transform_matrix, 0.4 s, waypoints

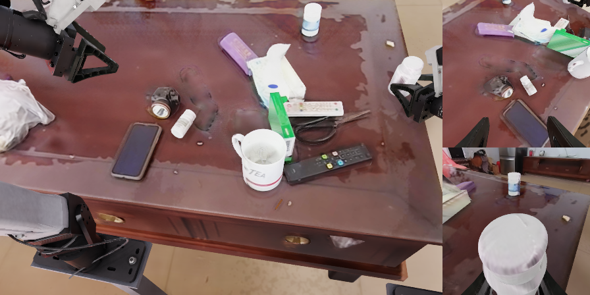R 456 -262 46, 76 60 -23, 62 -78 1, 45. L 278 306 223, 48 -53 -70, -72 -70 3, 63. Camera -109 -10 554, 55 18 -81, 19 -98 -9
right matrix: 0.172 0.624 0.762 0.456 0.155 -0.781 0.605 -0.262 0.973 0.014 -0.231 0.046; gripper: 0.045
left matrix: 0.505 -0.716 0.482 0.278 -0.484 -0.697 -0.529 0.306 0.715 0.033 -0.698 0.223; gripper: 0.063

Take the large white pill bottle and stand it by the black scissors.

right matrix: 0.209 0.610 0.765 0.455 0.139 -0.792 0.594 -0.266 0.968 -0.018 -0.250 0.016; gripper: 0.028
left matrix: 0.522 -0.682 0.513 0.269 -0.481 -0.732 -0.483 0.324 0.705 0.005 -0.710 0.218; gripper: 0.064
